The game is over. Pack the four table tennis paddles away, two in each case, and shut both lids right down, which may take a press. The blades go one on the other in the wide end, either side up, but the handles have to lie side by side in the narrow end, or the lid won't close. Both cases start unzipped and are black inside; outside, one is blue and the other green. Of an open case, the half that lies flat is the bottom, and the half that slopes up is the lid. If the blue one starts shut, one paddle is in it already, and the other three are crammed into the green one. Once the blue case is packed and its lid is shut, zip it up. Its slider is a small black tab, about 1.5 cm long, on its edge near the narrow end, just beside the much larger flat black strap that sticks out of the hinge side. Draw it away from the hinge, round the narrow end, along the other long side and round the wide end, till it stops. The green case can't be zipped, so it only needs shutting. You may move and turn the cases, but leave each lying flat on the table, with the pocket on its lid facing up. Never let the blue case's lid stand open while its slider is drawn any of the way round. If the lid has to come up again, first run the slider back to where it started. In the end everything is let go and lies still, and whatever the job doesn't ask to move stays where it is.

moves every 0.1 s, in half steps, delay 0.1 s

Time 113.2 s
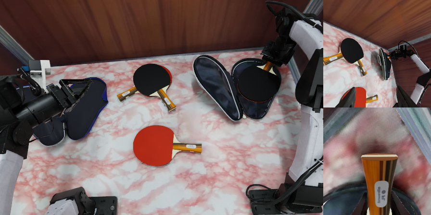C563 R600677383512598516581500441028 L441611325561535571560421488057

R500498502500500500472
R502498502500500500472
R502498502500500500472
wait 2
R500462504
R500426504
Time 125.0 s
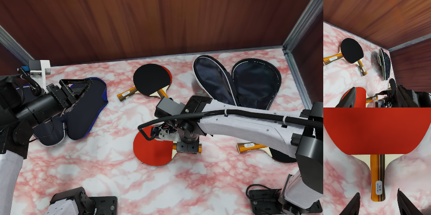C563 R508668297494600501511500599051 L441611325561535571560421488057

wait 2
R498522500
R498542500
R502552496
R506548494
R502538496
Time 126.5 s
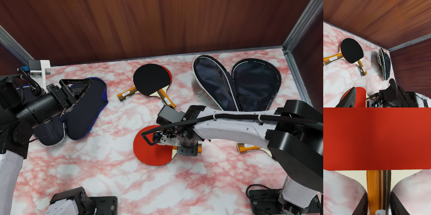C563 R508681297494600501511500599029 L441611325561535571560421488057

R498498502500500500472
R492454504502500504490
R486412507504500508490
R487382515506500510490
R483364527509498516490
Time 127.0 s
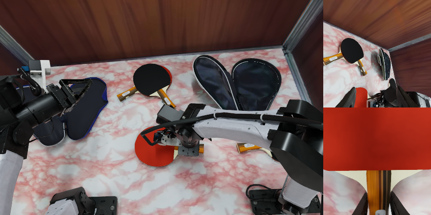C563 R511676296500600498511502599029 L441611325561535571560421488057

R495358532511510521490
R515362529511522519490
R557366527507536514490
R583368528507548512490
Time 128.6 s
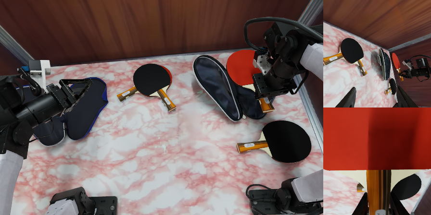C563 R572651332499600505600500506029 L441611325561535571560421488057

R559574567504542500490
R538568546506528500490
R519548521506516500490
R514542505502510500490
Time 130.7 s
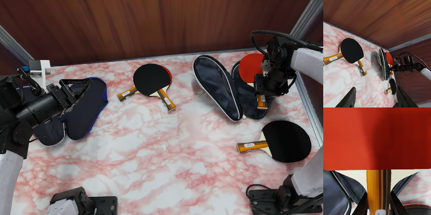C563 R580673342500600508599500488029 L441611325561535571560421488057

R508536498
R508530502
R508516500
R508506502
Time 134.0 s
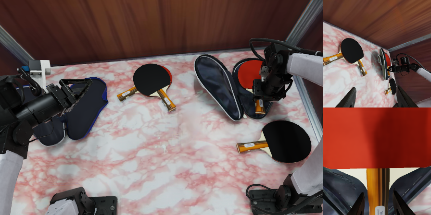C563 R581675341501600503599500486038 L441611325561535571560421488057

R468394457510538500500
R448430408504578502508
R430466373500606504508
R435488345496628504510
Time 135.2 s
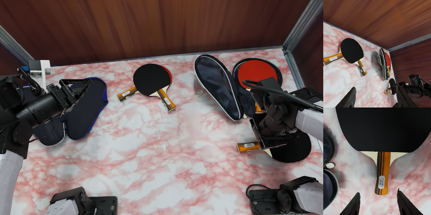C563 R567666300505600503515502401050 L441611325561535571560421488057

R505522480496504496500
R505514482
R503512482
R503512484
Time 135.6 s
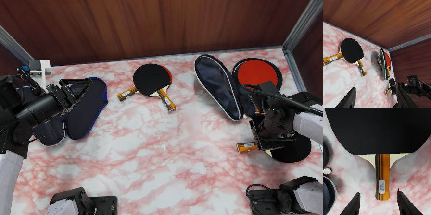C563 R567668299505600502512502401050 L441611325561535571560421488057

R503512484
R503512484498496496500
R503510484498496496500
R503510484498496496500
R503512482498496498500
R503512482498494498500
R503510482498494498500
R503510484498494498500
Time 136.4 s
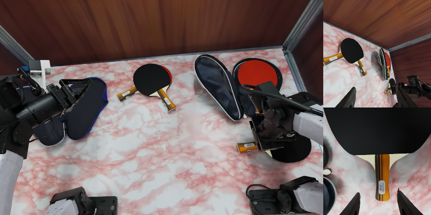C563 R567668299505600502511501401050 L441611325561535571560421488057

R503510484498494498500
R505536476494490496500
R507562466492486496500
R510568462490486496500
R507560466490488496500
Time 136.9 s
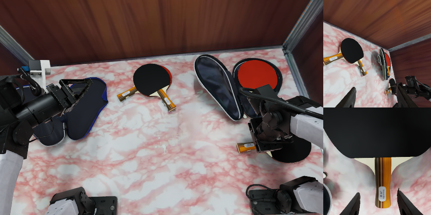C563 R567675298506600501513501401050 L441611325561535571560421488057

R505548476494490496500
R505544476494490496500
R505532474494492496500
R505520474494492496500
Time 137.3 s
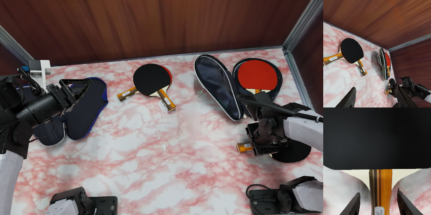C563 R567680297506600501514500401050 L441611325561535571560421488057

R501506488498496498500
R498500500502500498500
R498500500502500498460
R498500500502498498460
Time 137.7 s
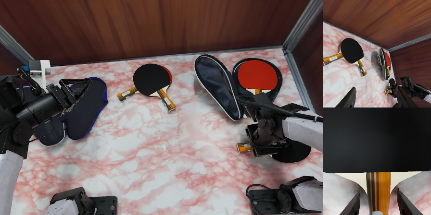C563 R568681297506600500513499401030 L441611325561535571560421488057

R496500500502498498470
R498498498502496500472
R498498498502496500472
R498500498502496498472
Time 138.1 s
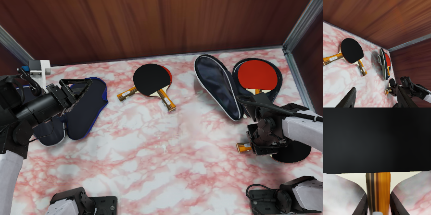C563 R568681297506600500512499401029 L441611325561535571560421488057

R498464498504496500490
R498430496506496500490
R496402506510492502490
R493394516514488503490
R488420544506464504490
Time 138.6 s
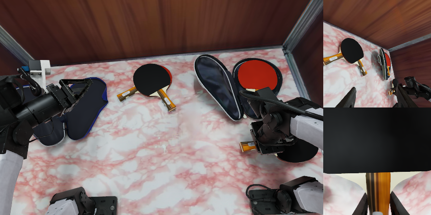C563 R568668296506600499513499401029 L441611325561535571560421488057

R483444569500442506490
R489462606498416506490
R501468622498400504490
R512466635502388502490
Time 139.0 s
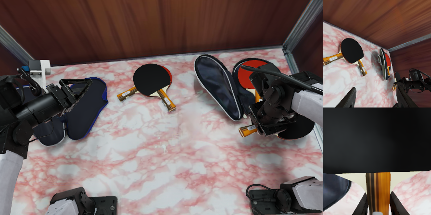C563 R566660313503600501541499409029 L441611325561535571560421488057

R520464637506380500490
R530464629506376498490
R537464624504374498490
R528494589504396498490
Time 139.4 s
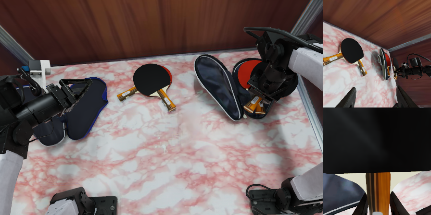C563 R572655337503600503582500442029 L441611325561535571560421488057

R517524559504418500490
R503542522500446500490
R497542512502466502490
R494526500502480502490
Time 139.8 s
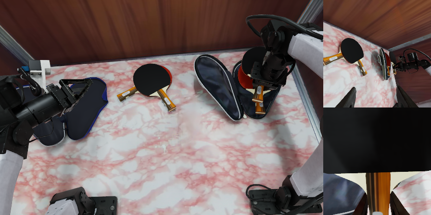C563 R575661345502600506595500469029 L441611325561535571560421488057

R495516488498488502490
R493510488498492502490
R492508490498494502490
R493508488498494502490
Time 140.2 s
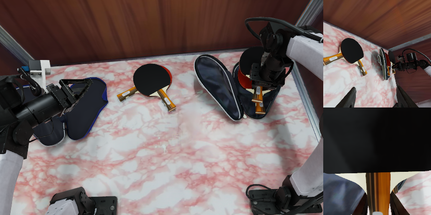C563 R575662345502600506596499472029 L441611325561535571560421488057

R495508488498494502490
R495508488498494502490
R492506490498494502490
R492506490498494502490
R494506490498494502490
R492506490498494502490
R492506490498494502490
R492506490498494502490
R497532486496496500490
R501558484494500498490
R501562482492500498490
R501554484492500498490
R500540490
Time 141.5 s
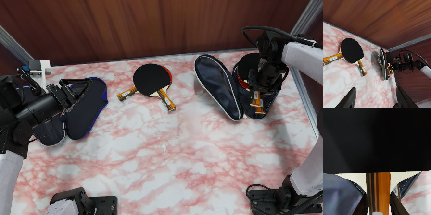C563 R575671344503600503596498472029 L441611325561535571560421488057

R500534492
R500524490
R501514488
R498502498502498500490
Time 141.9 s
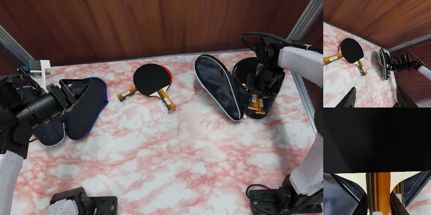C563 R575674343503600502596498472029 L441611325561535571560421488057

R496496506
R496496504
R496496502
R496496502
R496494502
R496494502
R496494502
R496494502
R496494502
R496496502
R496496502
R498496502
R498496502
R500496502
R498496502502498502514
R498496502502498502509
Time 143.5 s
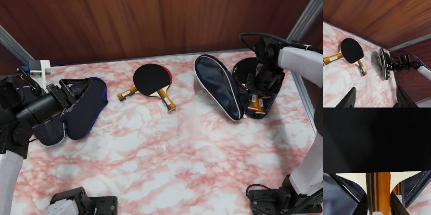C563 R575675344503600503596498472029 L441611325561535571560421488057

R498496502502500502507
R500496502
hold
R498496500
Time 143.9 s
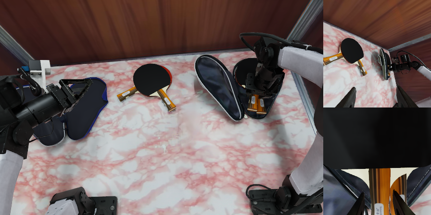C563 R574674344502600503596499472037 L441611325561535571560421488057

R498450502504498500500
R498406502508498500500
R483378481516496491495
R468368459523494481495
R437376437538492466486
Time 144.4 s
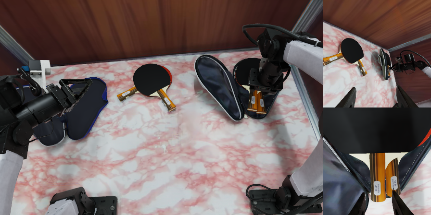C563 R572659341505600507597497475033 L441611325561535571560421488057

R417394426552494456488
R395428433570500451481
R384448455588508452486
R378486487598516466486
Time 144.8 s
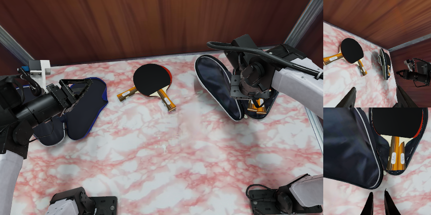C563 R549645330521589541598484485007 L441611325561535571560421488057

R379510511605522481492
R391534529594524494500
R398556534580522498500
R432556541560518497500
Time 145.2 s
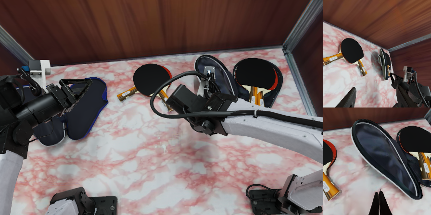C563 R520650334522558578597496476000 L441611325561535571560421488057

R460552544546514496500
R500536544528512493500
R524530537513508487500
R533522519503504482500
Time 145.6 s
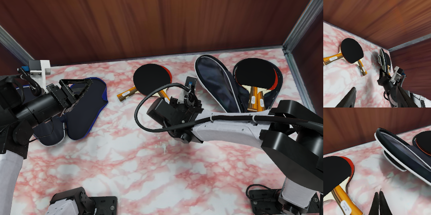C563 R512656342523543587596507471000 L441611325561535571560421488057

R532518507499504482500
R524518497499502484500
R520518495499502488500
R520520495499502488500
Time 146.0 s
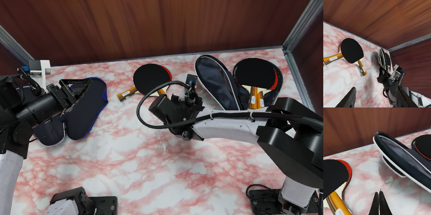C563 R514656343524542588596504471000 L441611325561535571560421488057

R520520495498502490500
R520520495498502490500
R520518495498504490500
R518518497498504490500
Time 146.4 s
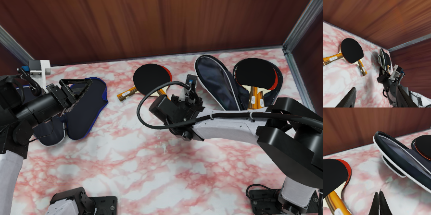C563 R514656343524542588596504471000 L441611325561535571560421488057

R518516497498504490500
R518516497498504490500
R518514497500504492500
R516514497500504492500
R518514497500504492500
R516514497500504492500
R516514497498502492500
R516514497498502492500
R516514497498502492500
R516514497498504492500
R516514497498502492500
R516514497500502494500
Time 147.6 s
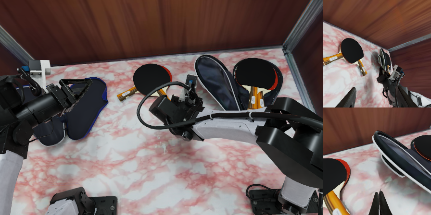C563 R514657343525542587596503471000 L441611325561535571560421488057

R516514497500502494500
R516512497498504494500
R514510499498504494500
R512508499500504494500
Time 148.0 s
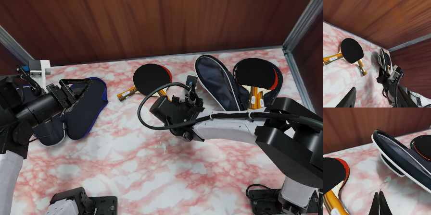C563 R515657343525542587596501471000 L441611325561535571560421488057

R510506500
R512508501
R525522519500504492500
R540538536498506490500
R554542546495504486500
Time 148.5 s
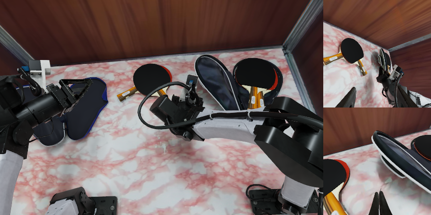C563 R516658346526540588595504469000 L441611325561535571560421488057

R554538544491502486500
R557484527486498489500
R564438509484496495500
R574410497486494501500
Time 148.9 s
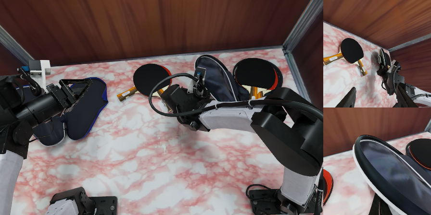C563 R526660352532544584594495467000 L441611325561535571560421488057

R580392500492496510500
R592416498490496508500
R594440494484496505500
R598456496482494505500
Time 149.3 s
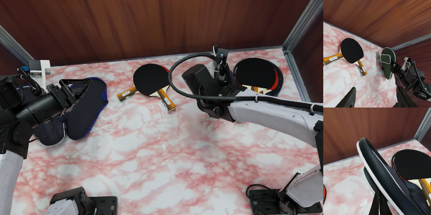C563 R542642353531549582594498465000 L441611325561535571560421488057

R598462500482492505500
R600474502484492505500
R600486502482490505500
R598502504484488507500
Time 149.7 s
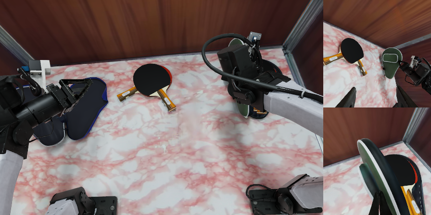C563 R561636355532555577593498463000 L441611325561535571560421488057

R594510508486486507500
R584536510482486507500
R576556509478484507500
R552554504482484505500
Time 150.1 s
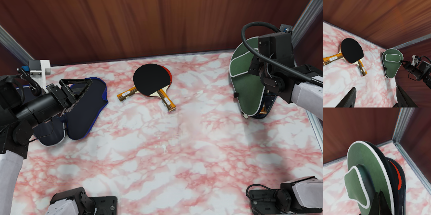C563 R580638358530562572593498462000 L441611325561535571560421488057

R534552501484486505500
R508538498488486503500
R498524498494490504500
R488508503500490504500
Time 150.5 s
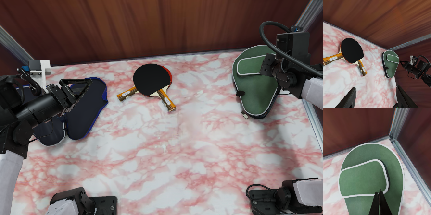C563 R585642358527566570594497466000 L441611325561535571560421488057

R486498505502490506500
R488500503500492504500
R490500502500494504500
R494500502
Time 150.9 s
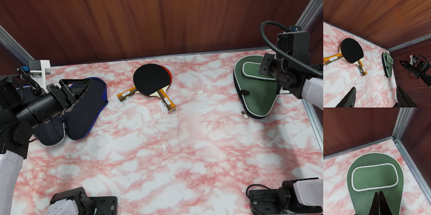C563 R584642359525566571595498468000 L441611325561535571560421488057

R494500502
R494500502
R496500502
R496500502
R496500502
R496500502
R496500502
hold
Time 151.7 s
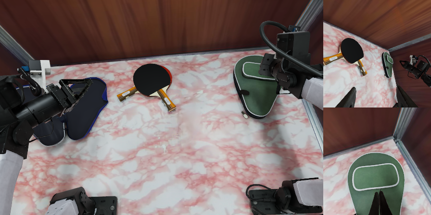C563 R583642359523566571595499469000 L441611325561535571560421488057

hold
hold
hold
hold
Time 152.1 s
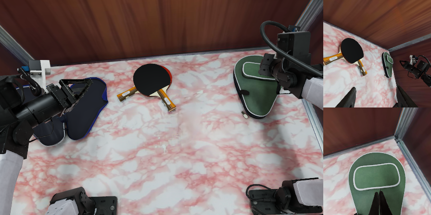C563 R583642359522567571595500470000 L441611325561535571560421488057

R497462482504504500500 L519524521478496499500
R494426464508510500500 L536546542458492498500
R483400441502504504500 L563572569432486507500
R473378435498500510500 L576594589415478514500
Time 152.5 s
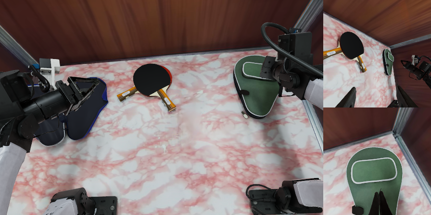C563 R583639352523571567595498469000 L448618329563549561559419504057

R472412411473494515500 L590602592416474532500
R473452393451490520500 L594602588424472547500
R472476399451490520500 L601598577437474563495
R470478417463492520500 L603600571447476576495
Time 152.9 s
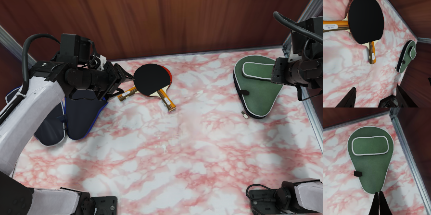C563 R580630333516588545597495474000 L468638341546585527573447543055

R479482441475498517500 L604604555462482586500
R484484455481500513500 L602604549478488591500
R491486478492502510500 L568598537493490574500
R494490492498502506500 L540596536506492554500
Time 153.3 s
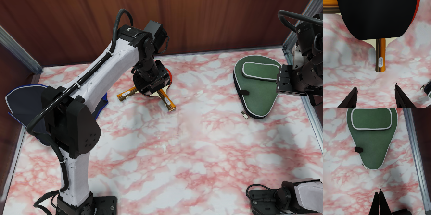C563 R578628324510594533597497477000 L490657345505600502587495549053

R496494498 L505572524511490532500
R498494498 L489554524511490519500
R498494498 L485530513509494512500
R498494498 L484520501504496510500
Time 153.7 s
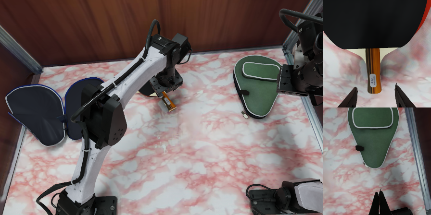C563 R578628324509594533597498477000 L491667348494600505586503551053

R498494496 L486510501502496508500
R498494498 L488506501502496508500
R500494498 L490502502502496506500
R500494498 L492504502504498506500
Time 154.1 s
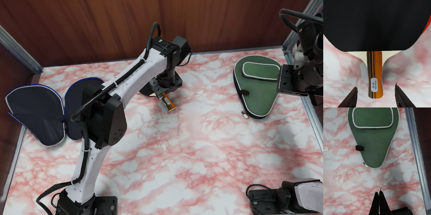C563 R578628324509594533597499477000 L491668348493600505586503551053

R498494498 L492504502504498506500
R500494498 L490504500502498508500
R500494498 L490502502502498506500
R500494498 L492502502504498506500
R500494498 L494502502504498506500
R500494498 L492502502502498506500
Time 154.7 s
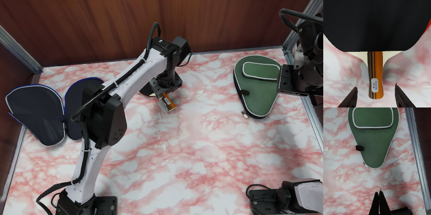C563 R578627324509594532597499477000 L491668347493600505586504551053

L490502502502498506500
L492502502504498506500
L494502504504498506500
L492502502502498506500
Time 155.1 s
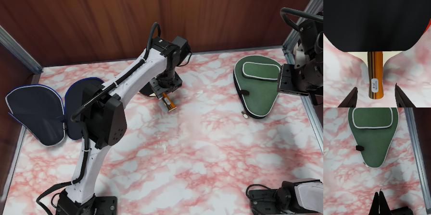C563 R578627324509594533597499476000 L491668347493600505586504551053

L492518502504498506500
L494536504504498506500
L490544500502498508500
L490542498502498508500
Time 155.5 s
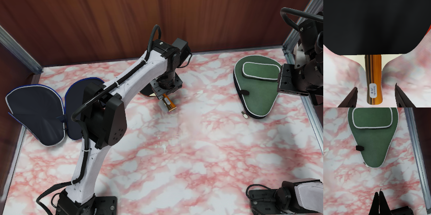C563 R578627324509594533597499476000 L491672348493600506586503551053

L490542498502498508500
L490542496500498508500
L490530496500498508500
L490522496500498508500
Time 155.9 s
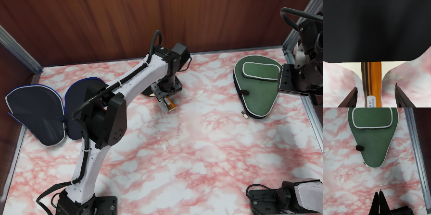C563 R578627324509594532597499476000 L491676348493600507586502551053

L490520496500498508460
L490518496500498508460
L490518496500498508469
L490516496500498508473
